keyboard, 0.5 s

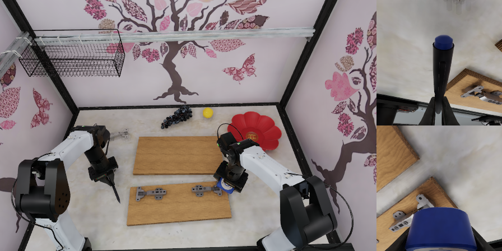R 142 804 366, -8 100 1, 83 7 -55, 64. L -314 809 378, 17 95 -25, 87 -2 50, 8. Camera 891, -1 77 63, 100 1 0

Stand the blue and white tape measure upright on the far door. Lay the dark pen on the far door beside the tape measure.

R> a58 r3 w19 i12 q2 l5 x41 L> d23 r1 w39 q11 x8
